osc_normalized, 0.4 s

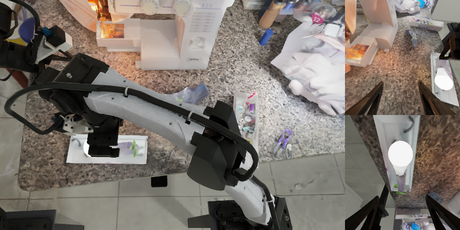R 211 55 111, -1 -15 -99, 100 -6 0, 91. L 378 165 151, 15 -80 -58, -98 -19 2, 68. Camera -1 -6 697, 41 -13 -90, -6 -99 12

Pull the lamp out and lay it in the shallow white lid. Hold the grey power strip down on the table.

[-0.003, -0.001, 0.003, 0.000, 0.000, 0.000, -1.00, 0.000, 0.000, 0.000, 0.000, 0.000, 0.000, -0.48]
